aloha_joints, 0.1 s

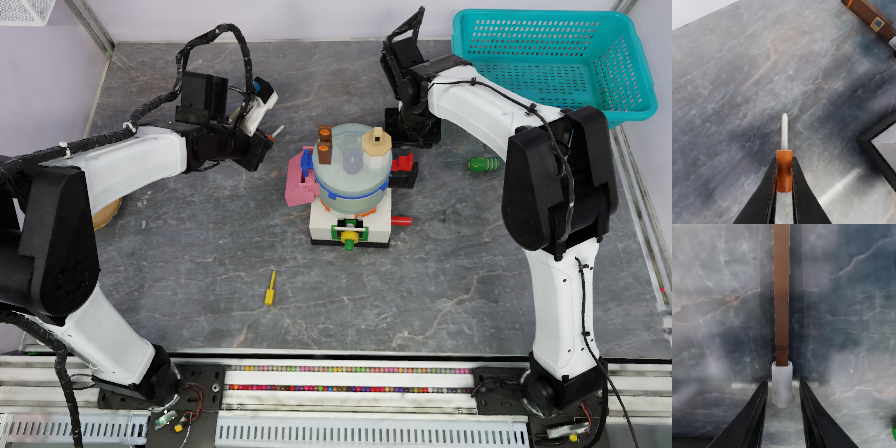R joints 24 133 106 -50 7 24, 467 -118 16, 26 -1 -97, -2 -100 1, 32. L joints -12 107 64 -10 13 18, 440 164 53, 51 -36 -78, -57 -82 0, 14. Camera 5 -2 693, 38 3 -92, 1 -100 -3
[-0.216, 1.862, 1.118, -0.181, 0.235, 0.307, 0.15, 0.420, 2.320, 1.856, -0.877, 0.118, 0.415, 0.33]

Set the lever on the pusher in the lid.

[-0.216, 1.862, 1.118, -0.181, 0.235, 0.307, 0.00, 0.420, 2.315, 1.861, -0.884, 0.112, 0.416, 0.00]
